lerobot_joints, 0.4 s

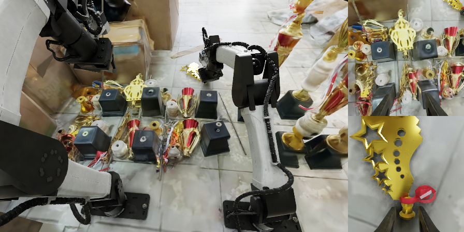R joints 12 145 126 -44 -1 -10, 581 -82 20, 43 11 -90, 37 -93 6, 31. L joints 10 79 96 -81 6 11, 291 241 286, 45 -3 -89, -4 -100 1, 46. Camera -83 3 550, 62 9 -78, 9 -100 -4
{"right_j1.pos": 12.2, "right_j2.pos": 145.4, "right_j3.pos": 125.6, "right_j4.pos": -43.8, "right_j5.pos": -1.1, "right_j6.pos": -10.1, "right_grip.pos": 33, "left_j1.pos": 9.6, "left_j2.pos": 78.8, "left_j3.pos": 96.2, "left_j4.pos": -81.3, "left_j5.pos": 6.1, "left_j6.pos": 10.6, "left_grip.pos": 49}

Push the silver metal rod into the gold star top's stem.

{"right_j1.pos": 12.0, "right_j2.pos": 142.0, "right_j3.pos": 127.7, "right_j4.pos": -48.7, "right_j5.pos": -1.6, "right_j6.pos": -10.1, "right_grip.pos": 34, "left_j1.pos": 2.8, "left_j2.pos": 83.3, "left_j3.pos": 93.6, "left_j4.pos": -69.5, "left_j5.pos": 4.9, "left_j6.pos": 6.1, "left_grip.pos": 0}
